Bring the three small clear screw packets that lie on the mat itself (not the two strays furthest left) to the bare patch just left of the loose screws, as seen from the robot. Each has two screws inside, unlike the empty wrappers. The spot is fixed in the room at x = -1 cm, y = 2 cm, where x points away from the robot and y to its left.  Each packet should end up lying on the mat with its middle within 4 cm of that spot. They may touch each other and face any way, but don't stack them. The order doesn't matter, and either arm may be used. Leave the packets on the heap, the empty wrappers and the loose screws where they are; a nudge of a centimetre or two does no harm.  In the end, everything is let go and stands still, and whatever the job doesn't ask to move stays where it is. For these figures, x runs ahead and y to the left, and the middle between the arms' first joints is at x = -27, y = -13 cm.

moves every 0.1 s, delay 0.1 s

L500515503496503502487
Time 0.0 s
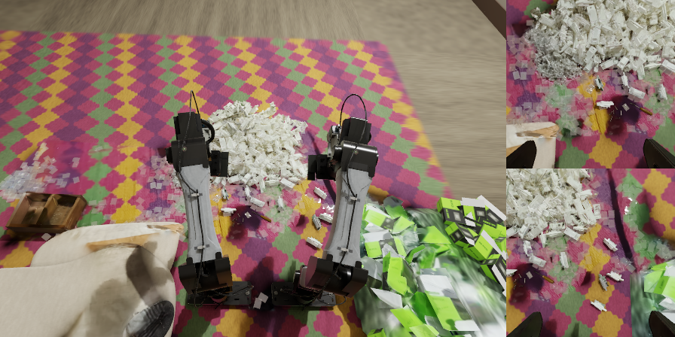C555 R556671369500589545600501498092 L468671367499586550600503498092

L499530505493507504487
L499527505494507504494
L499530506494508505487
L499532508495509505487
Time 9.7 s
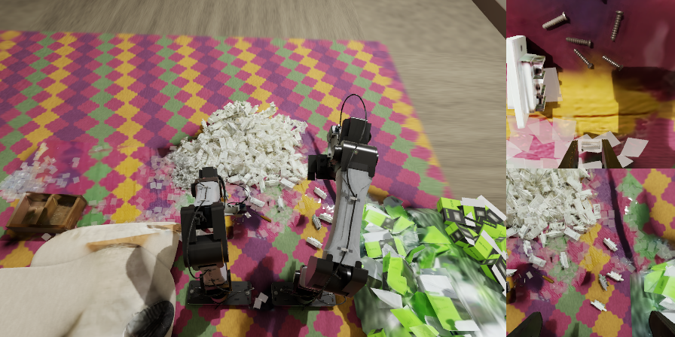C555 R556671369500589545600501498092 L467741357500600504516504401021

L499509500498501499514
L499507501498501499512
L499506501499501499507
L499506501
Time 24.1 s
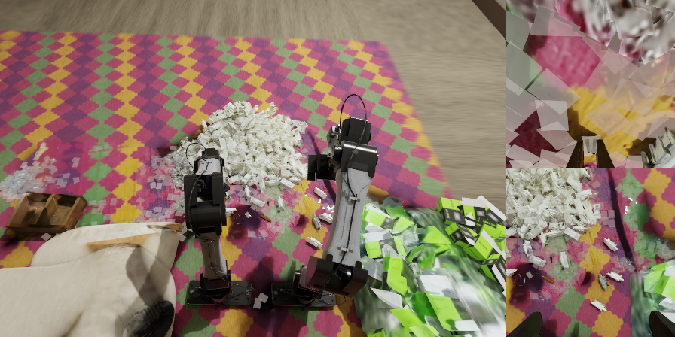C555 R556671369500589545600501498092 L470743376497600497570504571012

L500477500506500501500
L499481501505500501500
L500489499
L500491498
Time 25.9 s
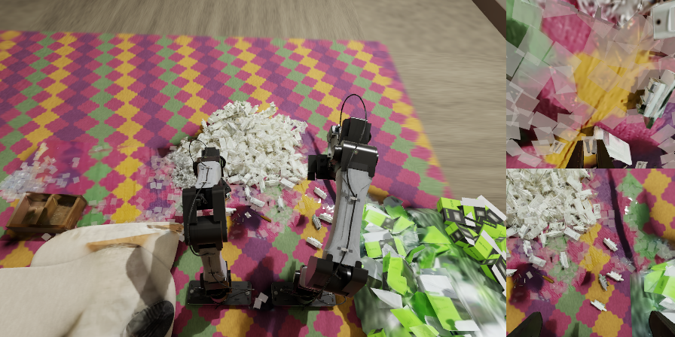C555 R556671369500589545600501498092 L472734368497600503584501554013

L508503477499519501500
L506508481499518501500
L505512483499517501500
L505513484499517501500
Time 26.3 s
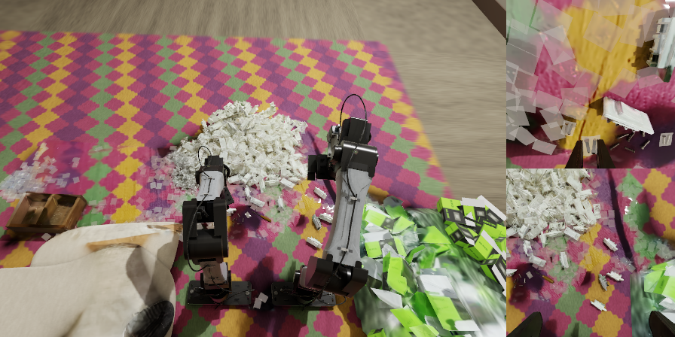C555 R556671369500589545600501498092 L474736361497600502591502541013

L503513490500517501500
L502513494500517501500
L502512495500516501500
L501510497500513501500
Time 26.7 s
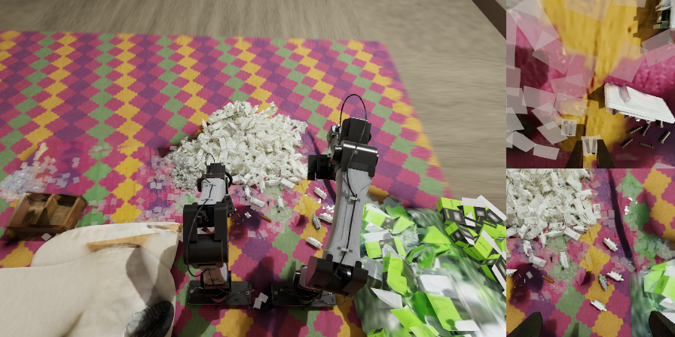C555 R556671369500589545600501498092 L475739357497600502596502527013

L500509499500509500500
L500509501499506500500
L500511501498504500500
L500514500497503500500
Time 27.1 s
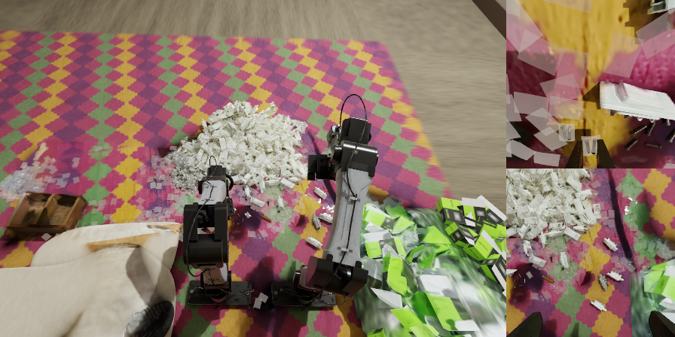C555 R556671369500589545600501498092 L475740357497600503598502521013

L500513499496502500500
L500511498496502500514
L500508499497502500508
L500507499
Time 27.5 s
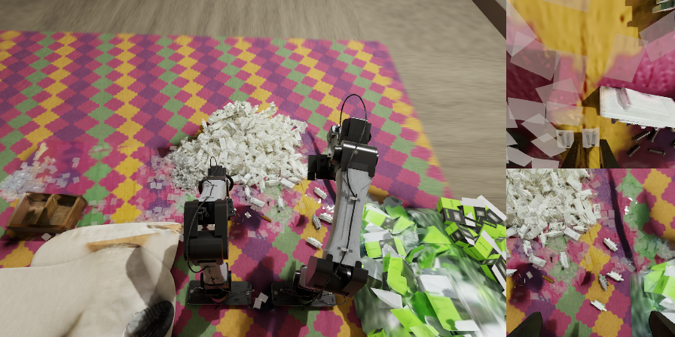C555 R556671369500589545600501498092 L475742357497600501598503520022

L500507499
L500507500
L500505500
L500503501
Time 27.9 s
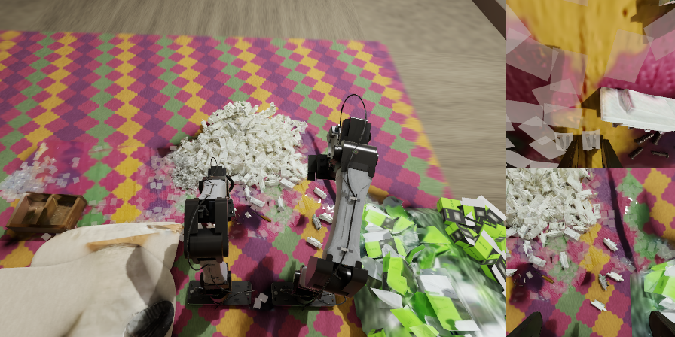C555 R556671369500589545600501498092 L475743356497600499598503519021

hold
hold
hold
hold
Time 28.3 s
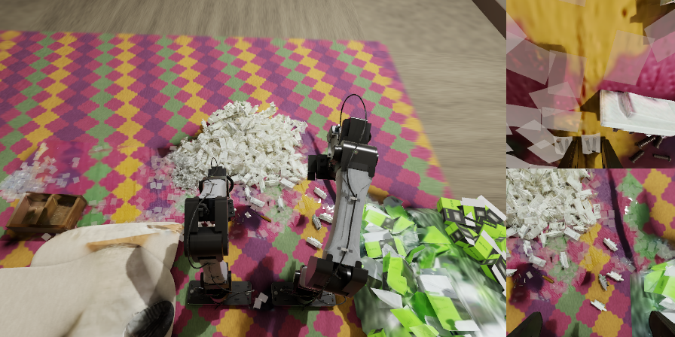C555 R556671369500589545600501498092 L475744357497600499598503519021

hold
L499490500504500500500
L499480501507500501500
L513474505507493500500
L526474509505487499500
L528479511503483499500
L529482518504480499500
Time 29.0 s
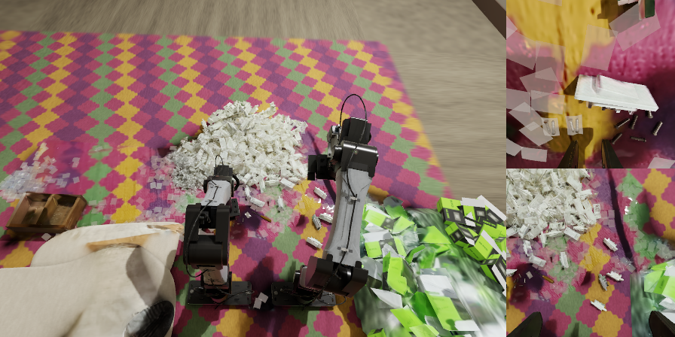C555 R556671369500589545600501498092 L482738357497600503597502522021

L529487518504479498500
L528492516502481498500
L523494513501482499500
L519493513502484499500
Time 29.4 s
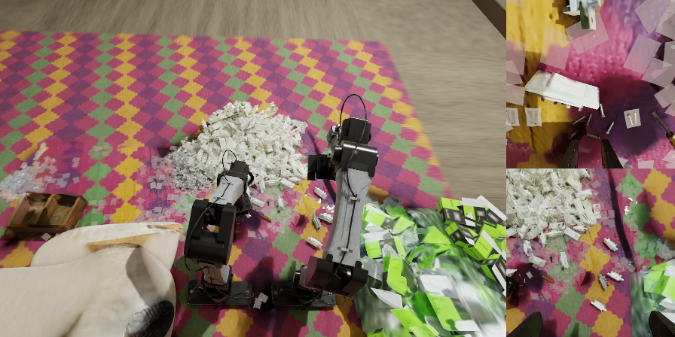C555 R556671369500589545600501498092 L492737361497600504593501536021

L515493512502485499500
L512494511502486499500
L510495510502487499500
L509495510502488499500
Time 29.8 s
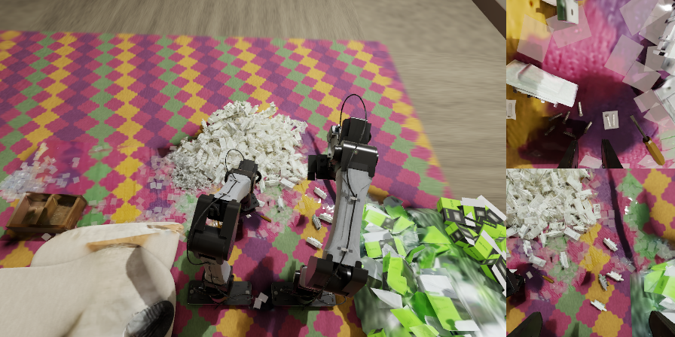C555 R556671369500589545600501498092 L496737362497600503589501546021

L509495511503488499500
L509494512503489498500
L509494512503490498500
L507494512503492499500
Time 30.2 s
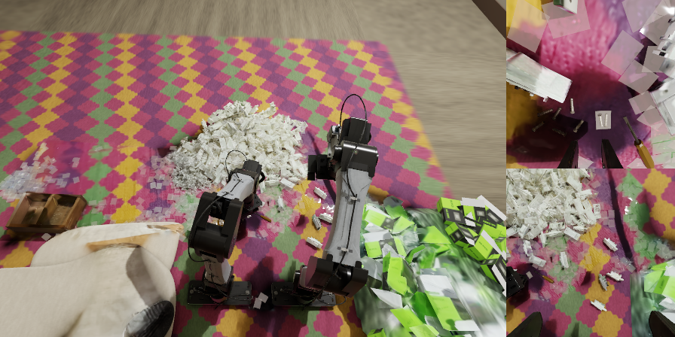C555 R556671369500589545600501498092 L498738362497600502585501553021

L505493511503494499500
L504493510503496499500
L503493510503497499500
L502493510503497499500
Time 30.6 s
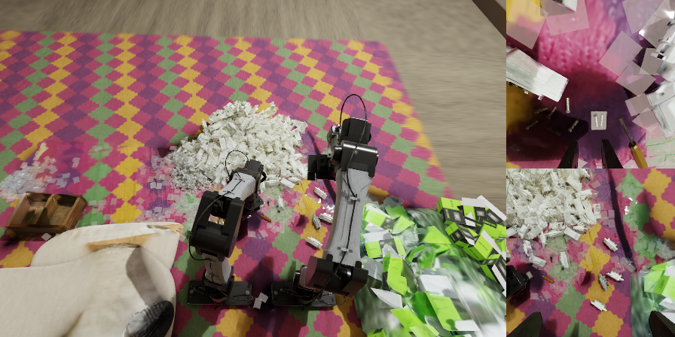C555 R556671369500589545600501498092 L499738363498600502583501556021

L502493510503498499500
L502494508503498499500
L501497504
L500498502
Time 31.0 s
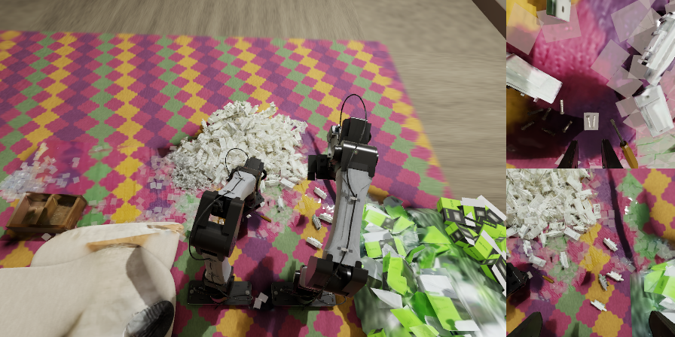C555 R556671369500589545600501498092 L500737365498600505582499557021

L500498501
L500498501
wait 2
L501508500498499501506
L502516499495497501506
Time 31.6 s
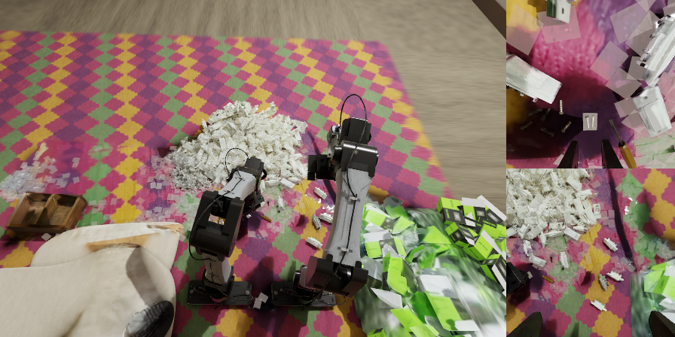C555 R556671369500589545600501498092 L500737365498600505582498557024

L502523499494497502500
L501525497493498502500
L501517497495499502500
L500510496497500501500
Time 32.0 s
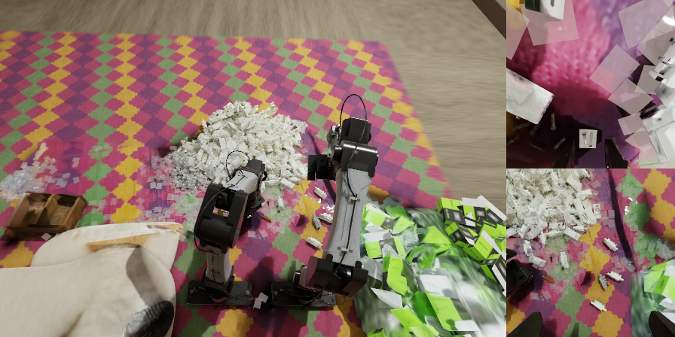C555 R556671369500589545600501498092 L500743365497600499580503560027

L500504498
L500503498
L500503497
L500503497498501501495
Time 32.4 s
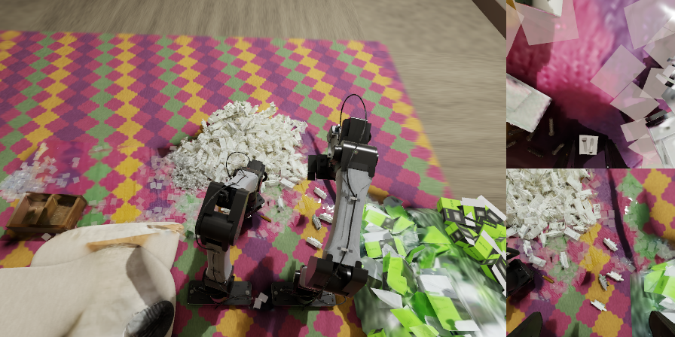C555 R556671369500589545600501498092 L501744365497600499580503560026

L500503497498500501495
L500503497499500500492
L499502498499500500492
L499502498499500500492
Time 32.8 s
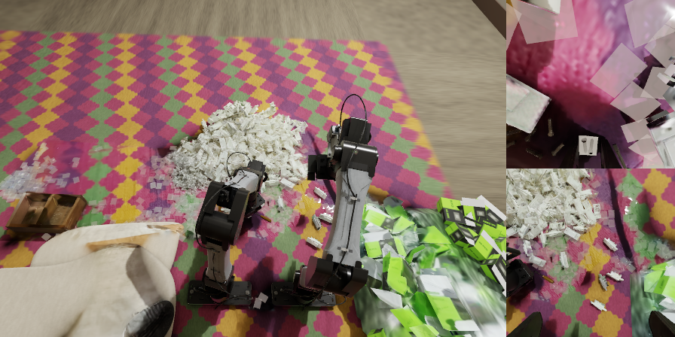C555 R556671369500589545600501498092 L501744365497600499580504560016

L499502498499500500493
L499502498499500500494
L499502498499500500495
L499502498499500500495
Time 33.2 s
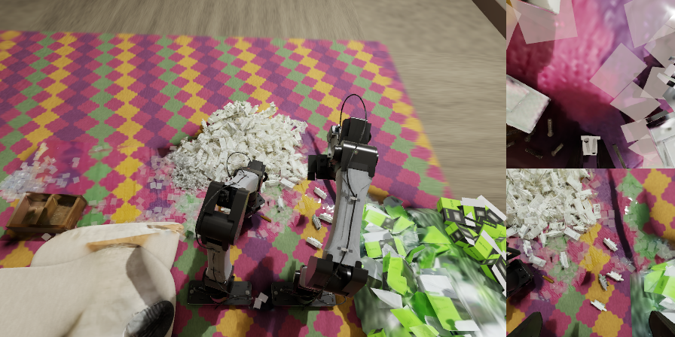C555 R556671369500589545600501498092 L501744365497600499580504560013

L499496498500500500506
L499490498502500500500
L500483499504500499500
L500476500506500498500
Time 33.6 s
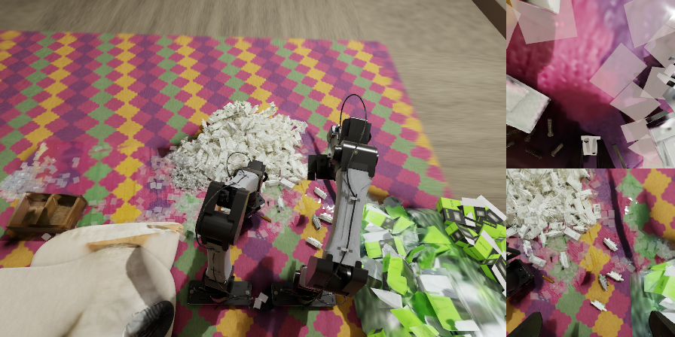C555 R556671369500589545600501498092 L501743365497600499580503560013

L500478501506500498500
L500484501505500499500
L500490500
L500492499
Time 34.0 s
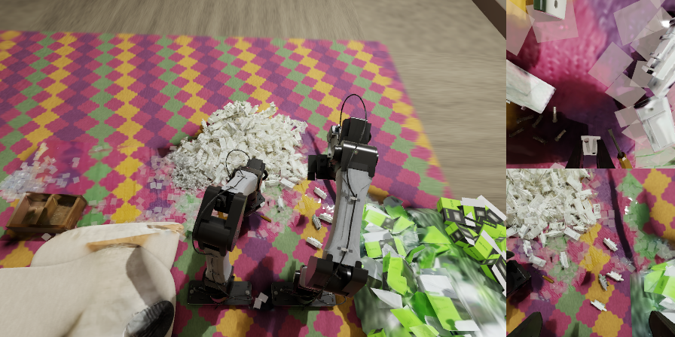C555 R556671369500589545600501498092 L501740365498600502580501560013

L500492500
L500492500
L500493500
L500496500
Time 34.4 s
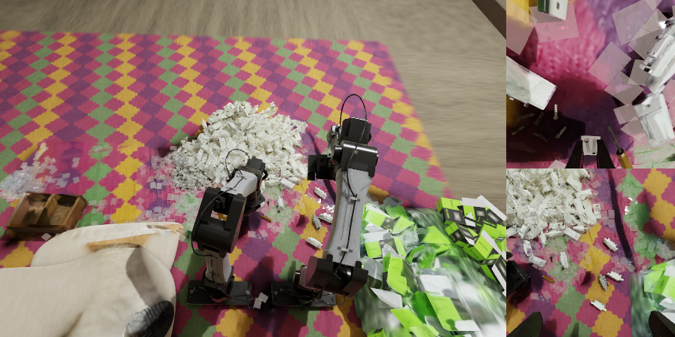C555 R556671369500589545600501498092 L501738366498600504580499560013

hold
hold
hold
L492498497500507501500
L486496495499513501500
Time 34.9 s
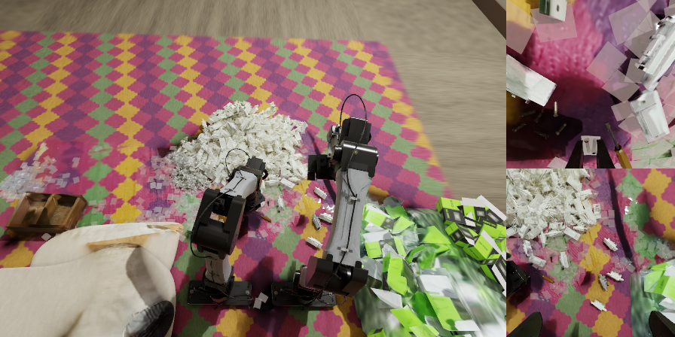C555 R556671369500589545600501498092 L501738365498600504581499559013

L475496491499519502500
L465498488499522502500
L462503486498523502500
L466506487498523502500
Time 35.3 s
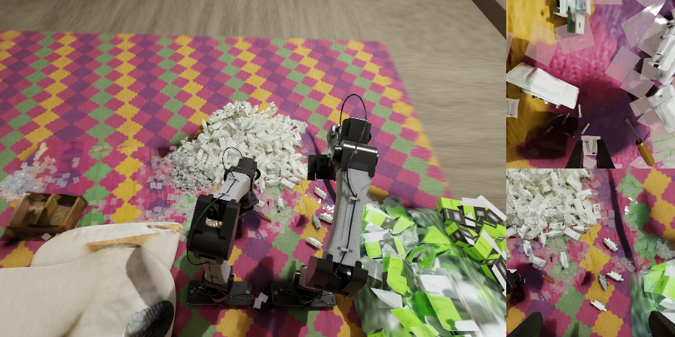C555 R556671369500589545600501498092 L492735363498600505589500545013

L471509488498521501500
L482507491498516501500
L486509494499515501500
L489511496499514500500
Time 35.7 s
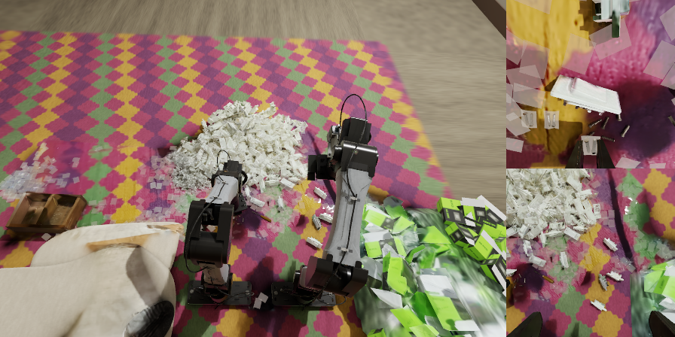C555 R556671369500589545600501498092 L485737359497600503595502530013

L488512495499513500500
L489511496499512500500
L493509497499509500500
L495510499499506500500
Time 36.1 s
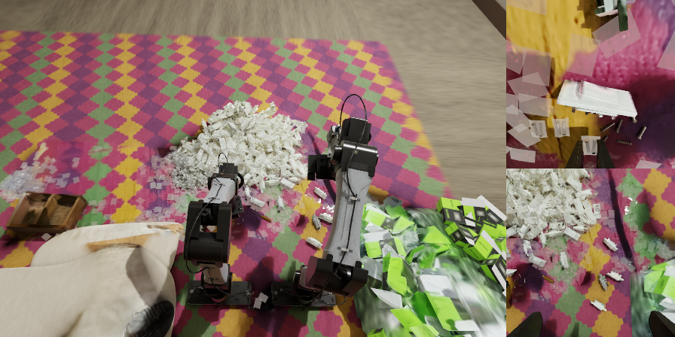C555 R556671369500589545600501498092 L482739358497600503598503520013

L497512499498504500500
L497514498497502500500
L497517497495501500500
L497515496495501500500
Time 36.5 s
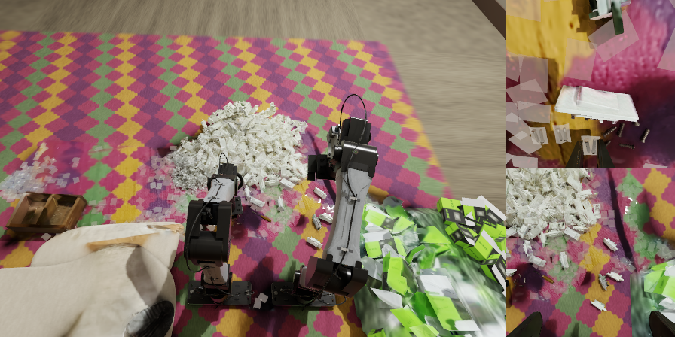C555 R556671369500589545600501498092 L482741359497600503598503517013

L497512497496501500514
L497508498498501500509
L497508498
L497508498
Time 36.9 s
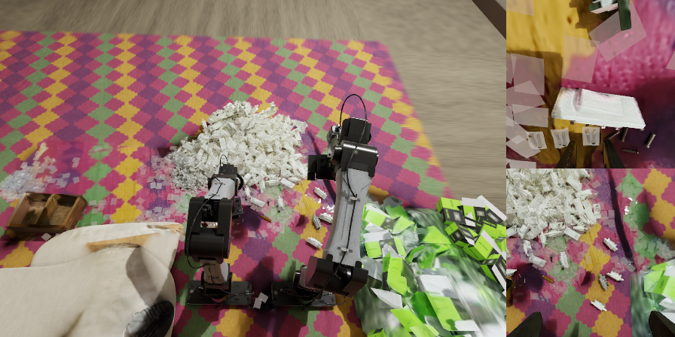C555 R556671369500589545600501498092 L482742359496600502599503517022

L497508498
L498507497
L499504498
L500502500
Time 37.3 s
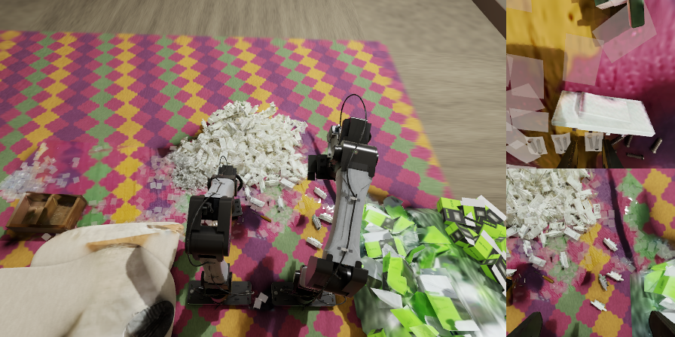C555 R556671369500589545600501498092 L481743358496600500599504516022

hold
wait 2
L500490500503499499500
L500480500506499499500
L500464501508500499500
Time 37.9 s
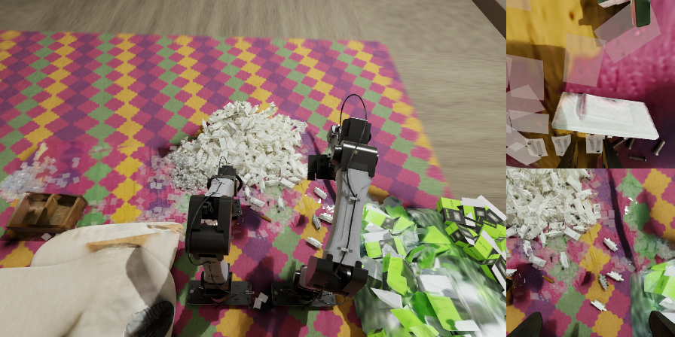C555 R556671369500589545600501498092 L481743358496600502599503517022

L501453502510500499500
L502449506509500499535
L502446513510500499535
L502452514509500499540
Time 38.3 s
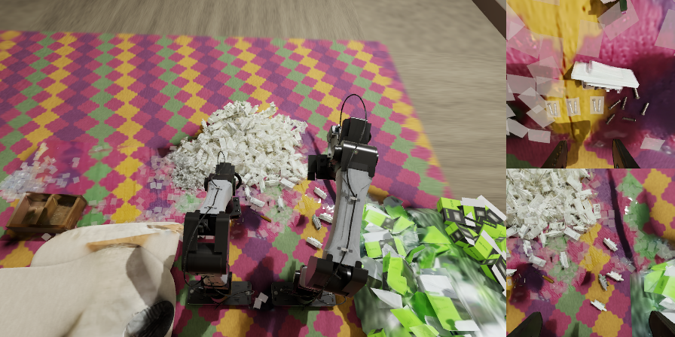C555 R556671369500589545600501498092 L480730356496600505599503517056

L502459512508500499536
L502472510506500499523
L502480509506500499506
L502484508505500499500
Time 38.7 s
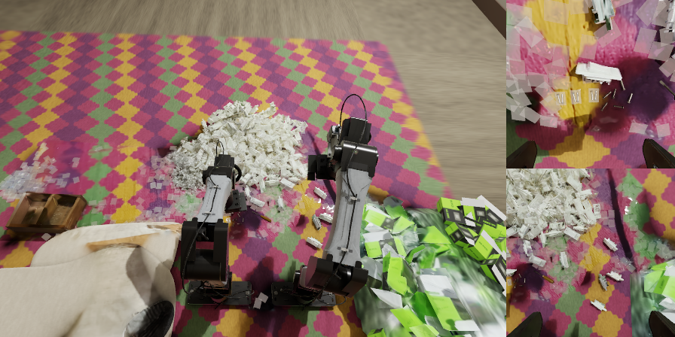C555 R556671369500589545600501498092 L480724357497600508599502517091

L502485507505500499500
L502485507505500499500
L502485507505500499500
L502488506504500499500
L501493504
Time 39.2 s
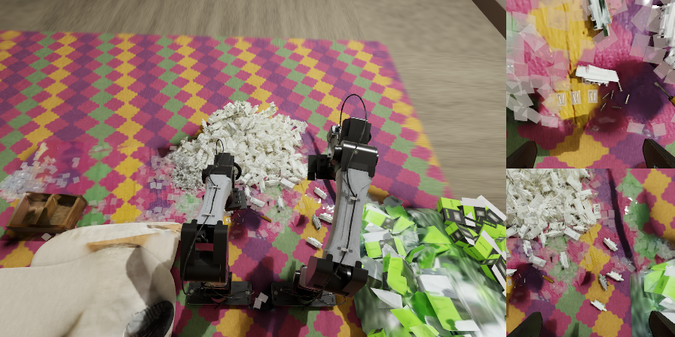C555 R556671369500589545600501498092 L480721359497599511599501517091

L501497501
hold
hold
hold
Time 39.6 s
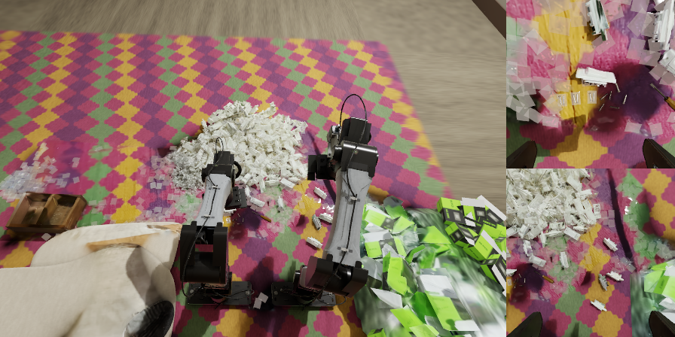C555 R556671369500589545600501498092 L480720359497599512599501517091

hold
hold
hold
hold
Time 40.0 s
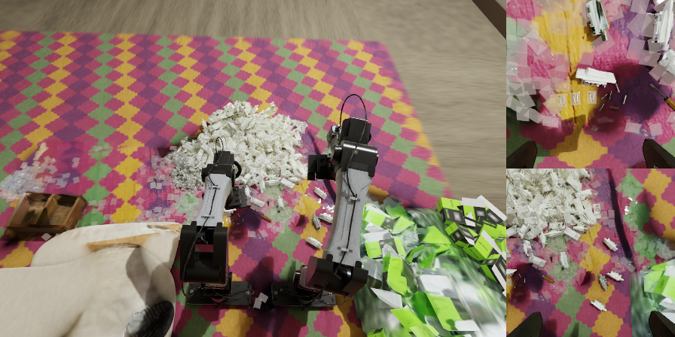C555 R556671369500589545600501498092 L480720359497599512599501517091

hold
hold
hold
hold
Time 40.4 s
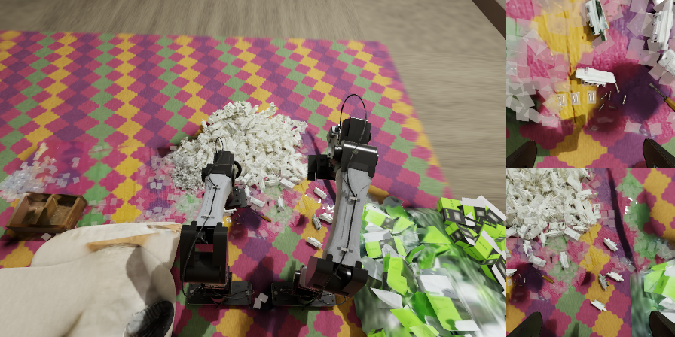C555 R556671369500589545600501498092 L481720359497599512599501517091

hold
hold
hold
hold
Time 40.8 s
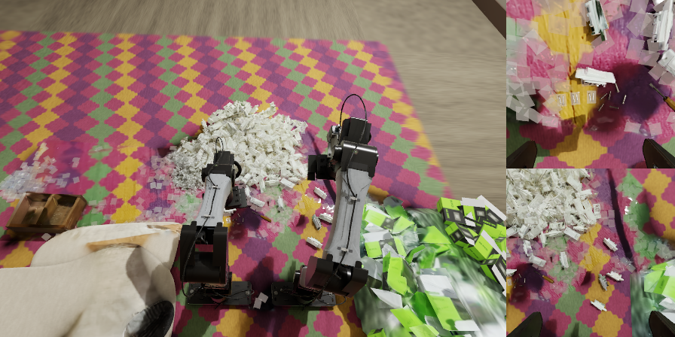C555 R556671369500589545600501498092 L481720359497599512599501517091

done
